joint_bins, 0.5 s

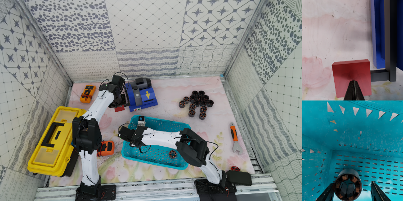R joints 63 125 95 -50 31 66, 281 58 51, 50 -10 -86, -12 -99 4, 55. L joints -16 121 109 -61 -8 -22, 466 198 113, 29 5 -96, 13 -99 -1, 2. Camera -108 22 995, 56 -2 -83, -6 -100 -1

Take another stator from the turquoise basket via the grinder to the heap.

128 131 119 142 126 127 149 128 128 128 128 128 128 5
